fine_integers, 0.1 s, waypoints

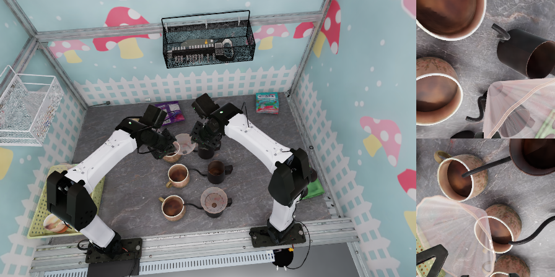R 318 -30 212, 19 42 -89, -36 -81 -46, 30. L 320 64 179, 21 -39 -90, 48 -76 44, 6. Camera -137 -48 933, 55 -3 -84, -8 -100 -2
31764,-2961,21230,-26136,5532,-1331,2995,32021,6427,17863,25867,7349,1353,642

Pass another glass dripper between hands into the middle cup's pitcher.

32221,-2247,18976,-26242,5540,-1318,3018,32026,6512,17791,25893,7360,1338,0
